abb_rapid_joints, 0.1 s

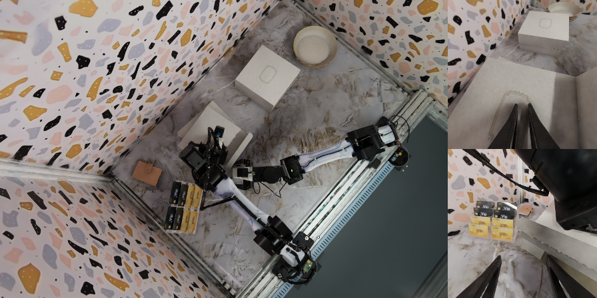R joints 58 135 93 23 18 7, 394 214 117, 75 60 -29, 62 -78 0, 69. L joints -5 127 111 -45 43 53, 508 137 147, 28 -72 -64, -94 -34 -3, 16. Camera 367 282 1164, 10 -13 -99, -79 -62 0
T_ROB_R: MoveAbsJ [57.5,134.7,93.2,23.2,17.5,6.7], vmax, fine, tool0;
T_ROB_R: g_MoveTo 69.0;
T_ROB_L: MoveAbsJ [-5.4,127.3,110.7,-44.8,42.9,53.2], vmax, fine, tool0;
T_ROB_L: g_MoveTo 16.0;

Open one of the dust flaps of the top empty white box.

T_ROB_R: MoveAbsJ [56.9,136.8,96.9,20.6,17.5,6.2], vmax, fine, tool0;
T_ROB_R: g_MoveTo 70.0;
T_ROB_L: MoveAbsJ [-5.6,127.7,109.8,-45.8,42.5,53.2], vmax, fine, tool0;
